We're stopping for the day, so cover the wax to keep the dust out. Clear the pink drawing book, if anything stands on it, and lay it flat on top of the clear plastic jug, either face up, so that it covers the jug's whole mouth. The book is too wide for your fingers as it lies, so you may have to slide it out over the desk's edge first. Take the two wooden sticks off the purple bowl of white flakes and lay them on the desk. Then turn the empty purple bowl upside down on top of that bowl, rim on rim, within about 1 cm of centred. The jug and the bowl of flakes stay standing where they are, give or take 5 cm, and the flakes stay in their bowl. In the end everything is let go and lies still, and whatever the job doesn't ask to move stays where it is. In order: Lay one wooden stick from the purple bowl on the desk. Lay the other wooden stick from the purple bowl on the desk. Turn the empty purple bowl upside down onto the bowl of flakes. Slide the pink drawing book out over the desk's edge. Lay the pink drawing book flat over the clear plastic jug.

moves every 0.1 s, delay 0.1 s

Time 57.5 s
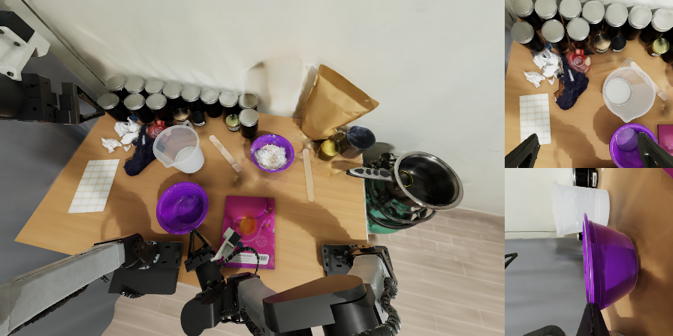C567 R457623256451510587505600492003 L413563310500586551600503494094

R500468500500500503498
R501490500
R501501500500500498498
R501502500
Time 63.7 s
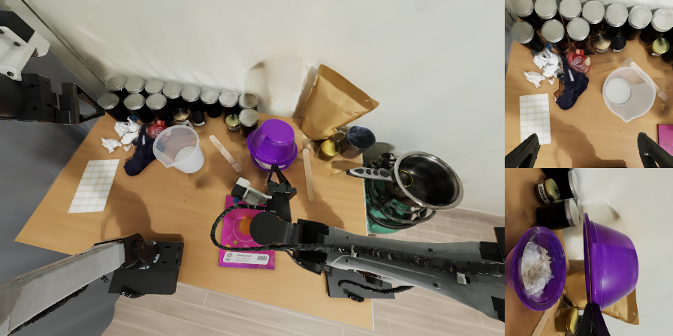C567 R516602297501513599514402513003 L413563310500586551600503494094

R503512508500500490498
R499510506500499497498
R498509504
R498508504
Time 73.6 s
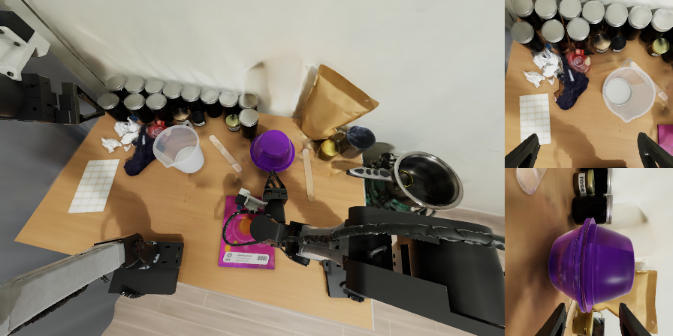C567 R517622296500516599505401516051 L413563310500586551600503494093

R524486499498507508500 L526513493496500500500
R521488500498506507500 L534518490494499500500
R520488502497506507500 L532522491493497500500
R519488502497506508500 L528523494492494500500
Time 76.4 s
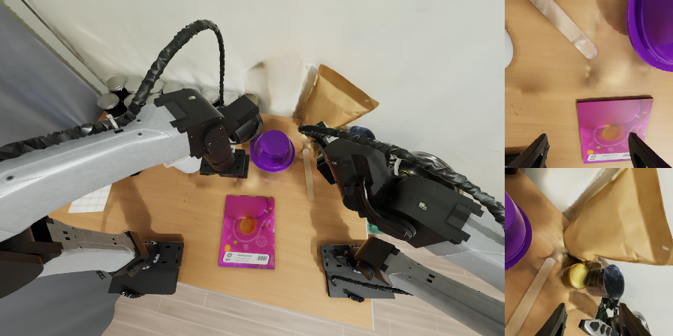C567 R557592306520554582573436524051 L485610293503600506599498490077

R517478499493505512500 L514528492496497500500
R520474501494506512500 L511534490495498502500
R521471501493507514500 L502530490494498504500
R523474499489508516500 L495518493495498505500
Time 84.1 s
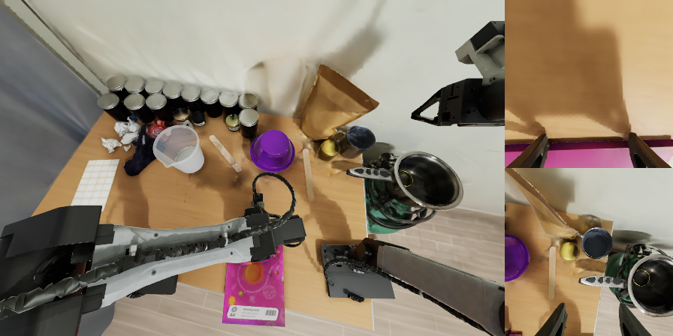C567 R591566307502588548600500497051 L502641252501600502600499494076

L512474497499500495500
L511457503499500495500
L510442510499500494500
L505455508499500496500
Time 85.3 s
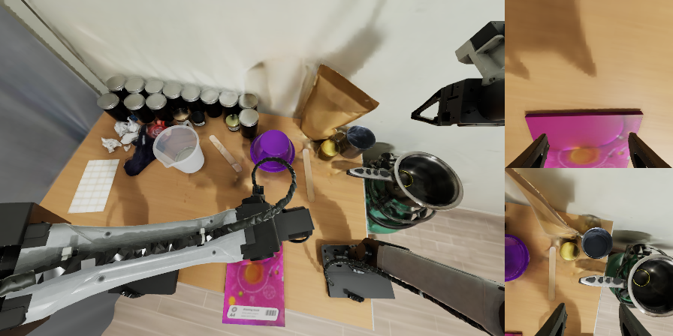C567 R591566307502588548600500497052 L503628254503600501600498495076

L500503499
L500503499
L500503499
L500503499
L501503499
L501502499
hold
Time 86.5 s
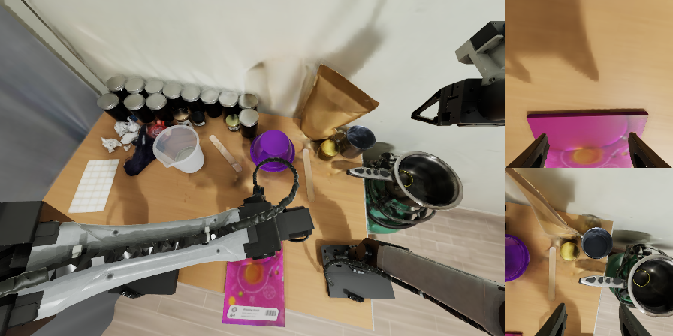C567 R591566307502588548600500497052 L503628253501600501600499492076

L512486477516520503500
L506492479518520505500
L503494482519520506500
L504493484520521505500
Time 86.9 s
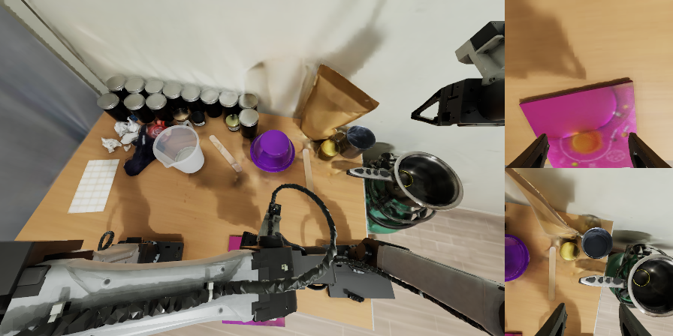C567 R591566307502588548600500497052 L506625243500599513596504471076

L506492484521521504500
L507492484521521503500
L506492483521521503500
L506491483521521503494
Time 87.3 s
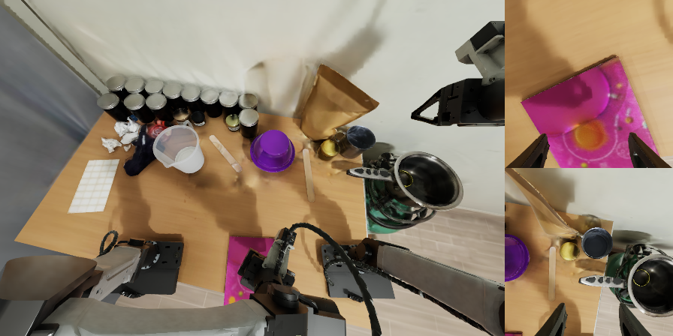C567 R591566307502588548600500497052 L507624235500596529586515451076

L506490482521521503494
L507490482521521502495
L506490481521522502500
L506489481521522502500
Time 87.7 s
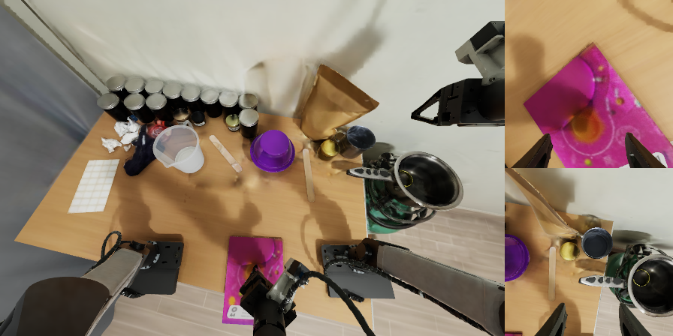C567 R591566307502588548600500497052 L508624226505589544572527436070

L506489480521522501500
L506489480521522501495
L506489480522522501495
L506489479522522500495
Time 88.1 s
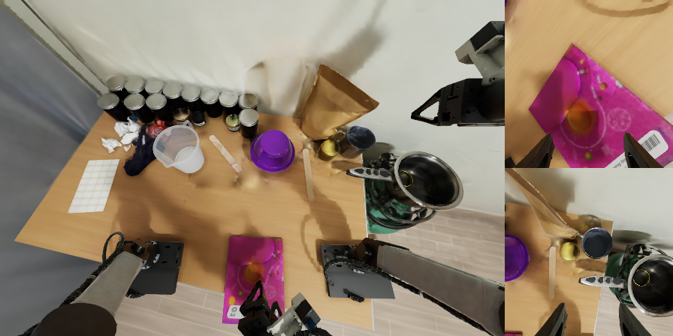C567 R591566307502588548600500497052 L508623217515581557555541427066

L507489479522522500500
L506489478522521500500
L507489478522521500500
L507491478523522500494
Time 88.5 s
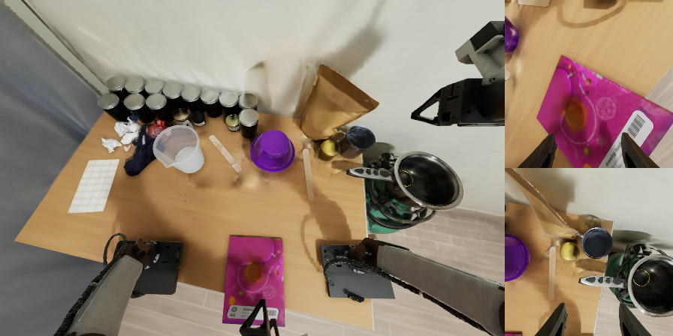C567 R591566307502588548600500497052 L508623209526571566537555425063

L506492478523522500494
L506493478523522500495
L507494477523521500500
L507496477524521500500
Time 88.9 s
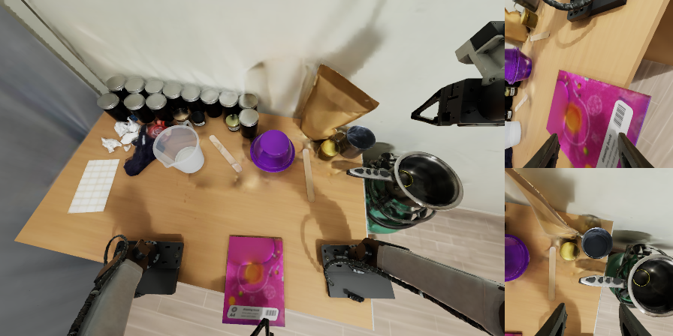C567 R591566307502588548600500497052 L508624201539559571519570431056

L507497477524521501500
L507500479525521501500
L507501480525521501500
L508504481525520500500
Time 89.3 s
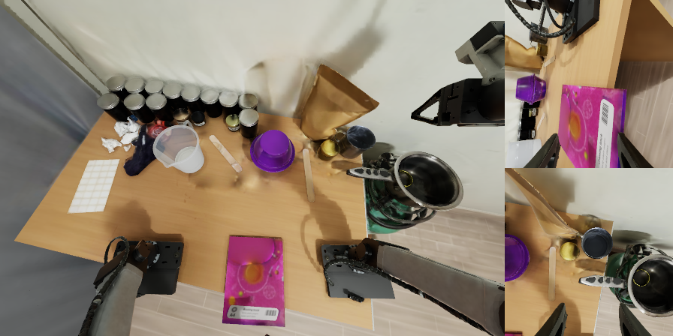C567 R591566307502588548600500497052 L509627194552545573504584445056

L509506481524520499500
L508509485525519499500
L506511488525518499500
L505507491518514498500
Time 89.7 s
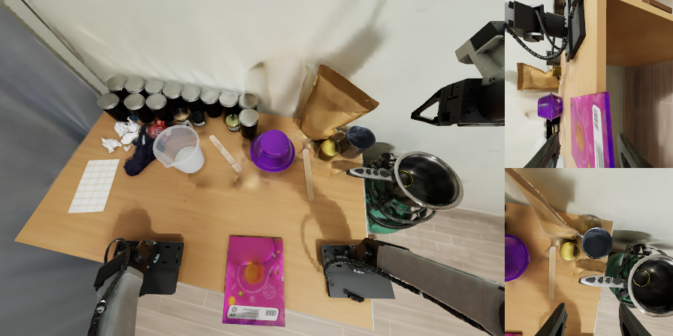C567 R591566307502588548600500497052 L509632190563530572493594466056

L505507493513511497500
L505506494510509497500
L504508494508508497500
L502510495508507498500
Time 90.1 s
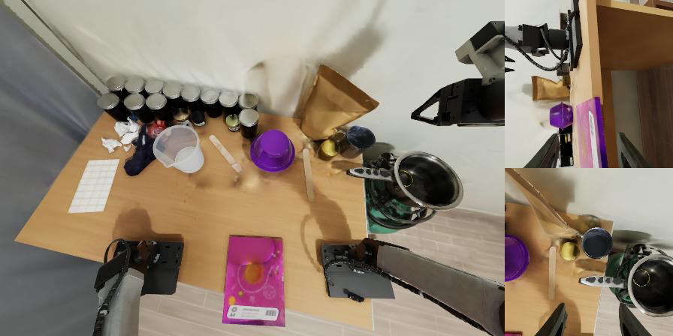C567 R591566307502588548600500497052 L510636189569522569490597479056

L501509495507506498500
L501507494506506497500
L501505494505506497500
L502501496504504498500
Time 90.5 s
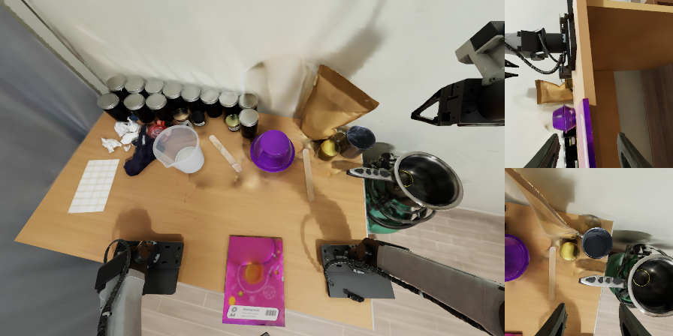C567 R591566307502588548600500497052 L510639190570519569488598485056

L502499499503502499500
L501498500503502499500
L501498499503502499500
L501498498503503499500
L501498498503503499500
L501498498503503499500
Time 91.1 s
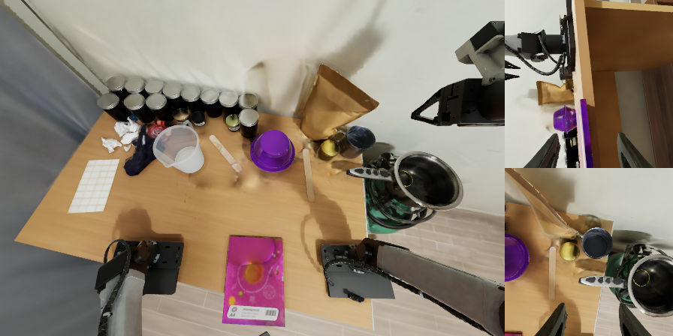C567 R591566307502588548600500497052 L510640189571518568488598486056

L501498498502502498500
L501498498502502498500
L501498498502502498500
L501498498502502497500
L501498498502502497500
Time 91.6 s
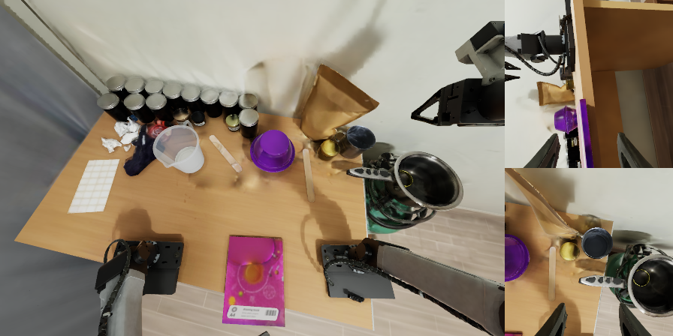C567 R591566307502588548600500497052 L510640190571518568487598487056

L501498498501502497500
L501496497501503497500
L502496497501503497500
L502496497501503497500
L504492499499503495500
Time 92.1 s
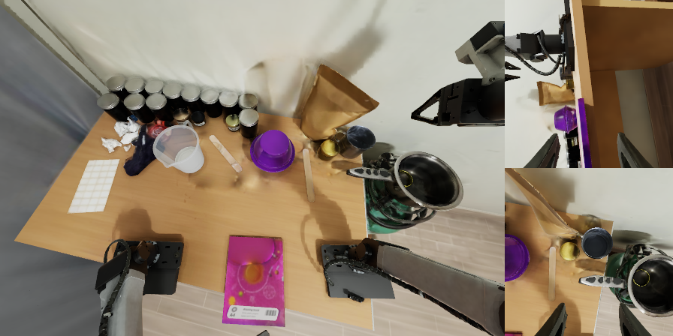C567 R591566307502588548600500497052 L510641190571518568487598488056

L507488501498503493500
L508487504498503493500
L510484504497502493500
L510482503497502493500
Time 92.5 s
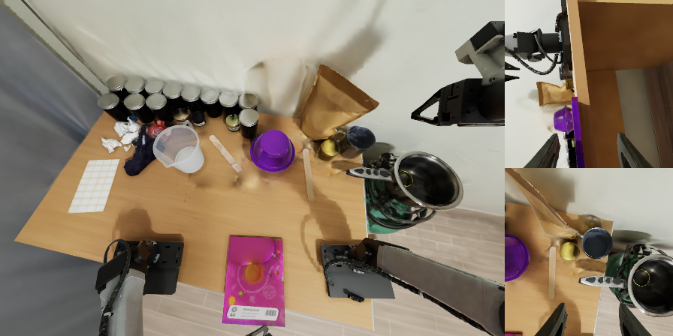C567 R591566307502588548600500497052 L510642192571517568486598489056

L510482501497503493500
L508483501497503493500
L508484501497503494500
L509484500497502493500
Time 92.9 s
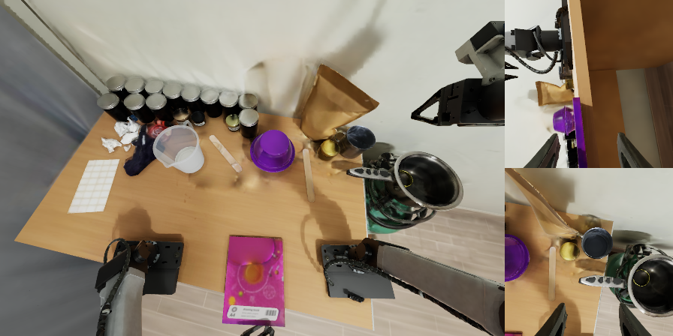C567 R591566307502588548600500497052 L511642195571518568487598488056

L509484501498502493500
L509484501498502493500
L508484502498502493500
L508483501498502493500
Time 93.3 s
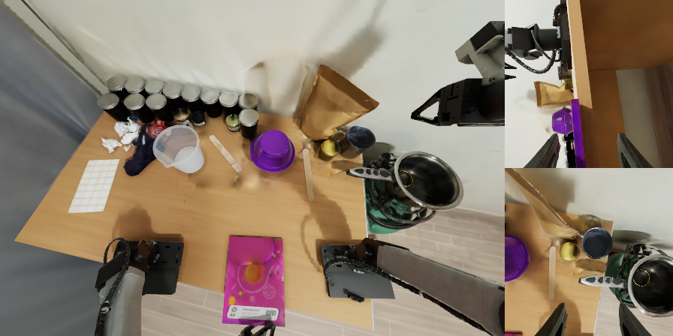C567 R591566307502588548600500497052 L512643198571518568486598488056

L509482500498502492500
L508483500498502492500
L508483501498502492500
L505487500499502495500
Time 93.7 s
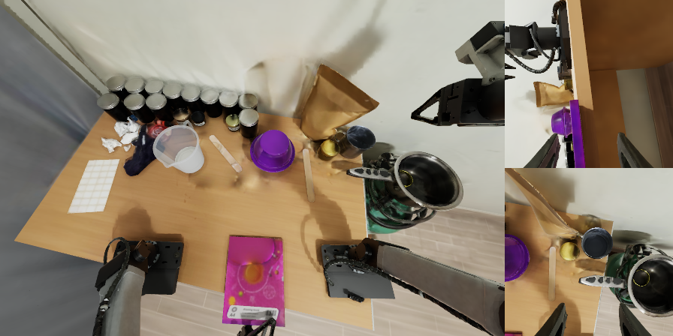C567 R591566307502588548600500497052 L512643200571518568486598488056

L504491500501501497500
L504490497500501496500
L504490497500501495500
L504490497500501495460
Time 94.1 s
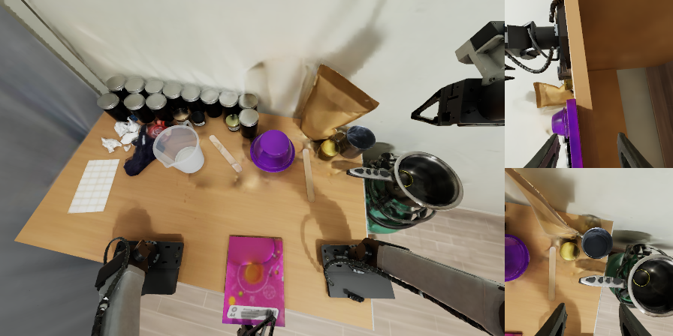C567 R591566307502588548600500497052 L512643201571518568485598489056

L504490497500501495460
L504490497500501495464
L503495497497500497483
L501502497494499500492
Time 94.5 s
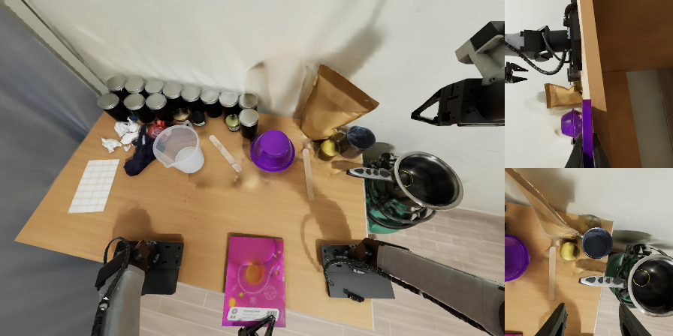C567 R591566307502588548600500497052 L513639201574511567489599496009

L500503497492499499492
L500503497492499499492
L501492496490498498492
L502481496489498496492
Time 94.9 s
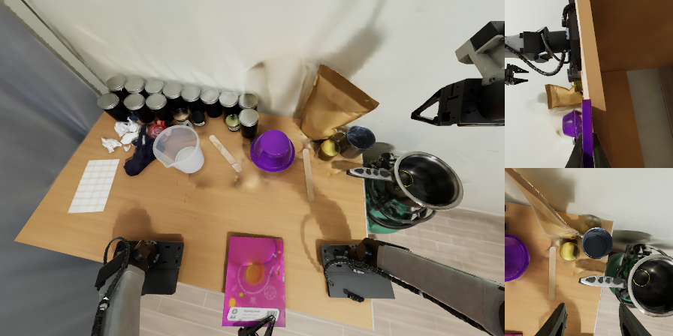C567 R591566307502588548600500497052 L513640201573511567488599497008

L502472496489498496492
L502466498490499496492
L502458501492499496493
L502453505494500495493
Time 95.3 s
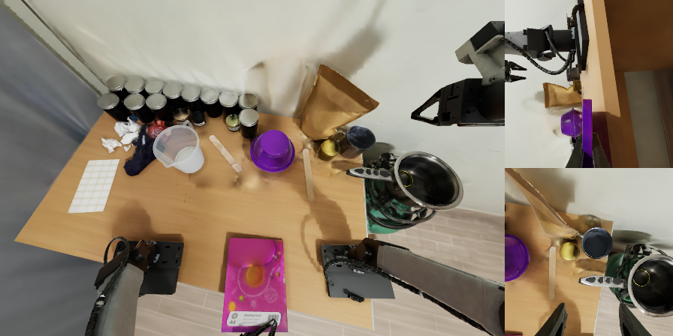C567 R591566307502588548600500497052 L514634200573515567489599490008

L502464505499500497493
L501478505502500499493
L500492503505501501493
L499495502505501502493
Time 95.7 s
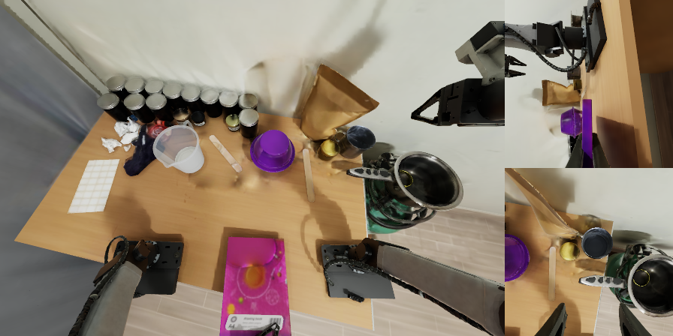C567 R591566307502588548600500497052 L514627201572518567491598484008

L499494502505501501493
L499494502504501500493
L499493502504501499493
L499493502504501499493
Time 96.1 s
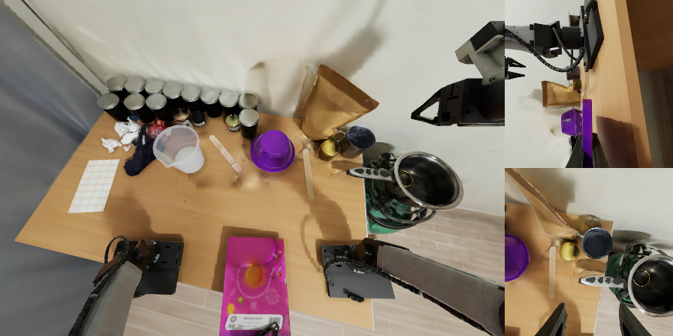C567 R591566307502588548600500497052 L514627201572519567488598485008

L500492501503501499493
L500492501503501499493
L500492501503501498493
L500492501503501498493
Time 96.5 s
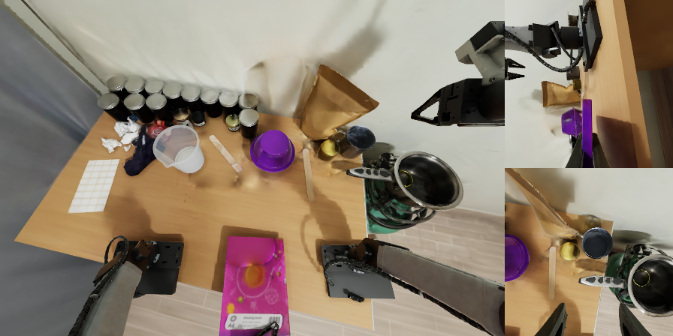C567 R591566307502588548600500497052 L514628202572519567488598486008

L500491501503501498493
L500491501503501498493
L500491501503501498493
L500491501503500498493
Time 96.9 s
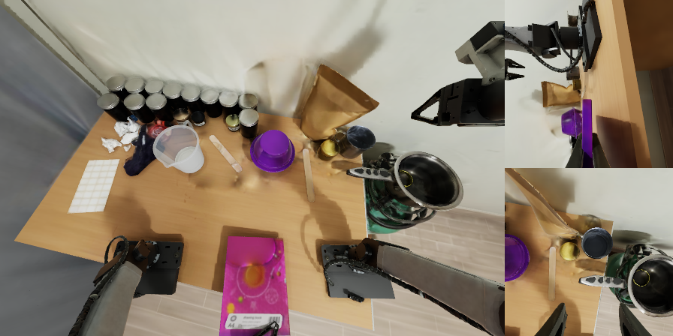C567 R591566307502588548600500497052 L514628202572519567487598486008

L500491501503500498493
L500474517502498496493
L500459532501496495493
L499454543501494495493
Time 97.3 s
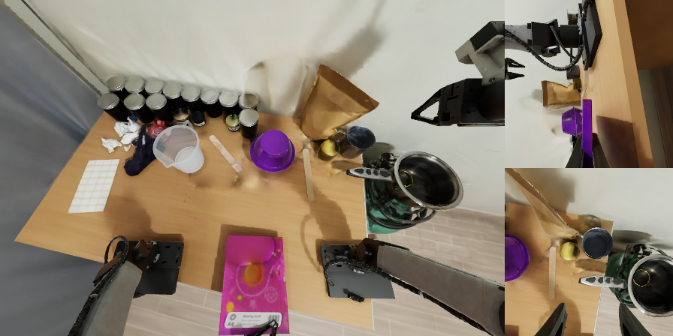C567 R591566307502588548600500497052 L513627204571519568487598487008

L501453542501493495493
L501461537502494495493
L499474527504496497493
L496475529505496498493
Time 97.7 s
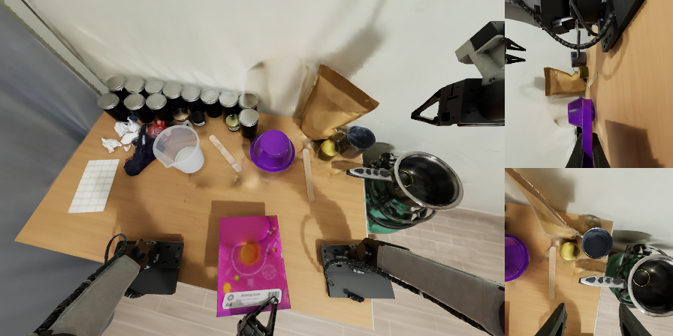C567 R591566307502588548600500497052 L513617219565519574489598484008

L497472531505495497493
L495468538504493497493
L497470531504494496493
L497471530504494496493
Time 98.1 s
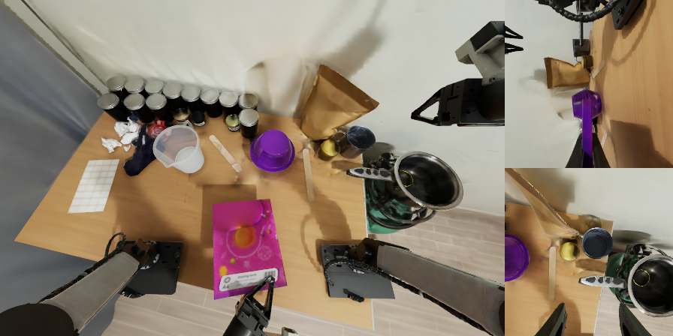C567 R591566307502588548600500497052 L511613230559519578488598486008

L494472532505494497493
L493470538505492497493
L495471531504493496493
L494471530504492495493
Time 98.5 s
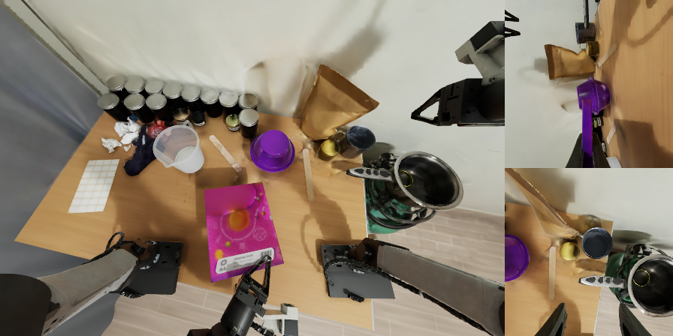C567 R591566307502588548600500497052 L509608241553518583487598487008

L492472531505492496493
L488471537505490496493
L490473532505491495493
L490472531505491494493
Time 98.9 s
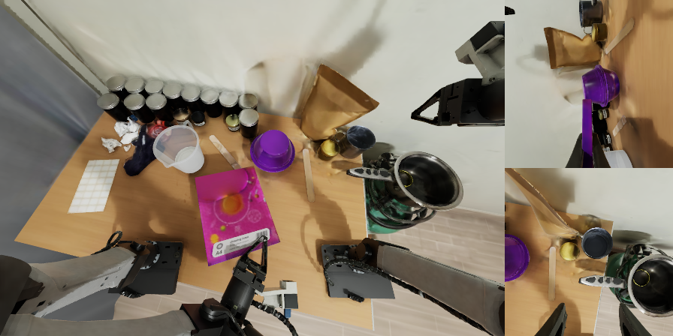C567 R591566307502588548600500497052 L507604252546517587487598488008

L488472532505490494493
L485470538505487494493
L488471531504489494493
L486473530505488493493
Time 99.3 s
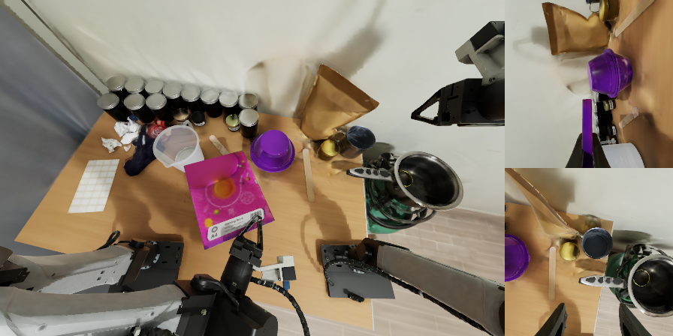C567 R591566307502588548600500497052 L503600263537515592488599489008

L482474532505487494493
L478474538505485494493
L481474531505487493493
L480475529505487492493
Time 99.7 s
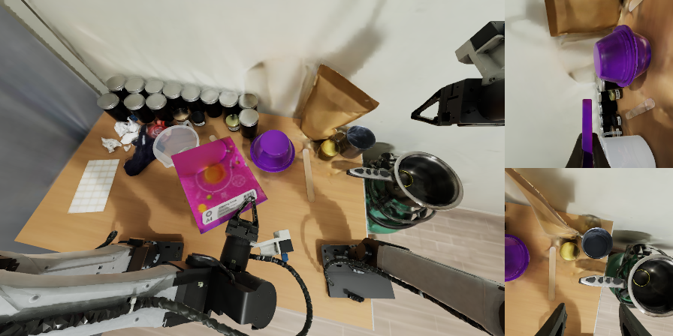C567 R591566307502588548600500497052 L499597275526513596489599490008

L479476531505486492493
L475475536505484491493
L478476529505486491493
L478479527505486491493
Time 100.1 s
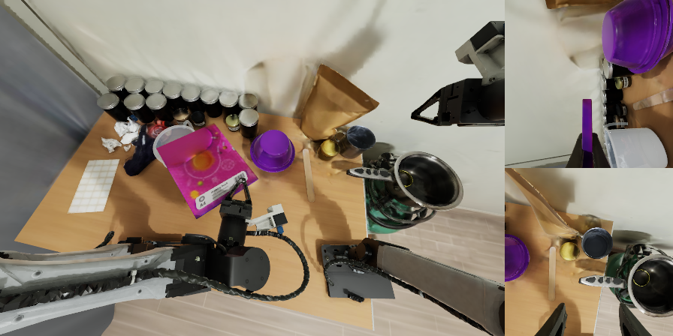C567 R591566307502588548600500497052 L493594286514510599490599491008

L477483529505485491493
L473486535505483491493
L478489527504487493493
L479491525504488493493
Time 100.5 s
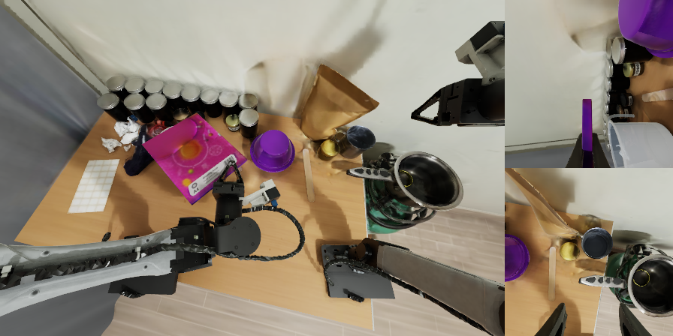C567 R591566307502588548600500497052 L486592296500507600494600493008

L477491526505487493493
L473491532505486492493
L478492525504488493493
L481489525505490491493
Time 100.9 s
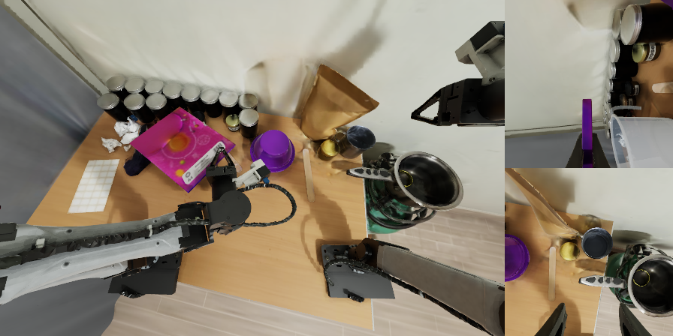C567 R591566307502588548600500497052 L478592306485505599496600494008

L483488526506491491493
L483488529506491491493
L485486526506493491493
L493484517506496490493
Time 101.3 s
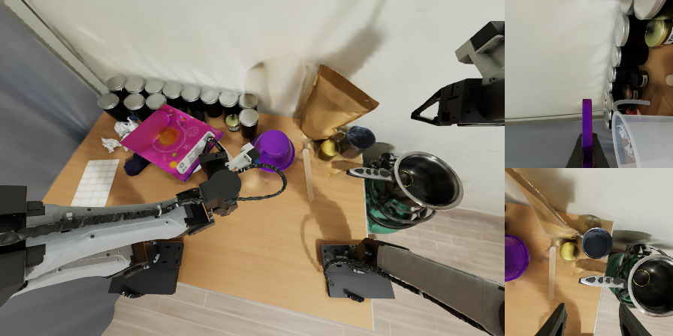C567 R591566307502588548600500497052 L471593315473504596497600495008

L499488511506499491493
L502494508505500492493
L501498506505500494493
L500499505504500494493
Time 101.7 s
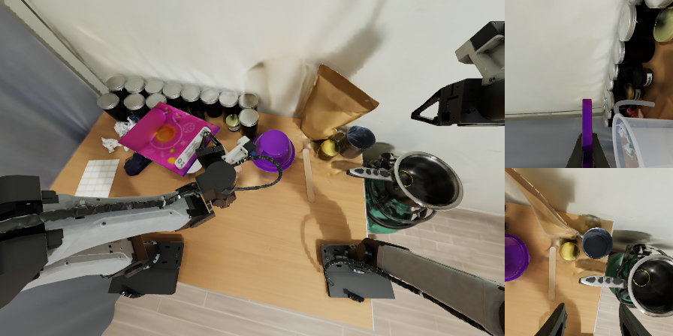C567 R591566307502588548600500497052 L469594318470504595499600496008

L499498504504500494493
L497498503504500494493
L497500503504500495493
L497500502504500496493
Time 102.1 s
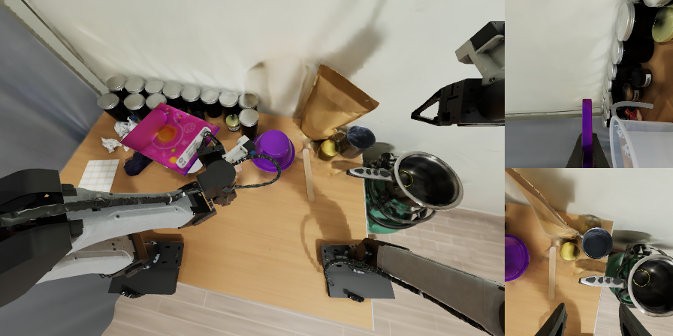C567 R591566307502588548600500497052 L468596320469503595499600496008

L499498501503500496493
L500496500503500496493
L500494500503500496493
L500494500503500496493
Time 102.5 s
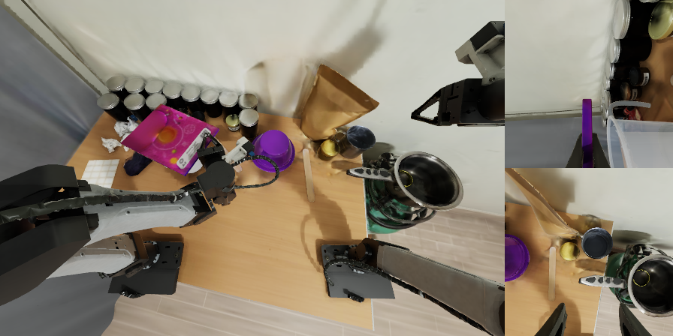C567 R591566307502588548600500497052 L467598320469503595498600496008

L500494500503500496493
L500494500503500496493
L500494500503500496493
L500494500503500496493
L500494500503501496493
L500494500503501496493
L500494500503500496493
L500495500502500496493
L500495500502500496493
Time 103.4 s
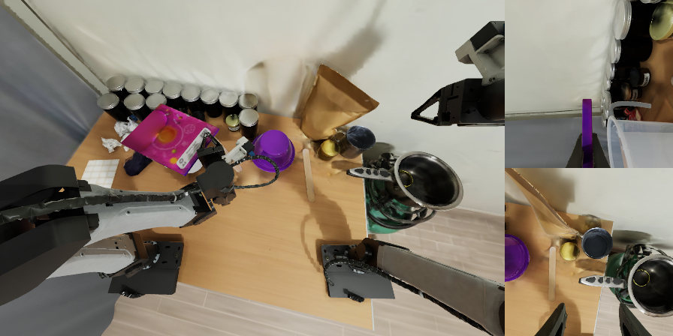C567 R591566307502588548600500497052 L467597320469503595498600496008

L500495500502500497493
L500494500502500496493
L500494500503500496493
L499499499503500495493
